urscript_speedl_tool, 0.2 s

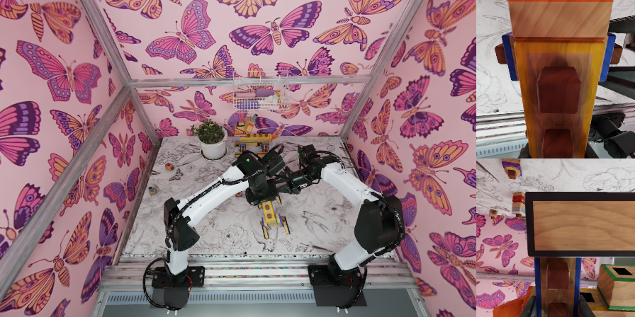R 131 708 406, -87 48 -11, 16 6 -99, 31. L 94 686 338, 29 96 3, 95 -29 12, 31. Camera 908, -1 79 62, 100 2 0

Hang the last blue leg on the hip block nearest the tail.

speedl(in_tool([0.000, 0.000, 0.000, 0.00, 0.00, 0.00]), a=5) # right
rq_move(255) # right
speedl(in_tool([0.000, 0.000, 0.000, 0.00, 0.00, 0.00]), a=5) # left
rq_move(255) # left
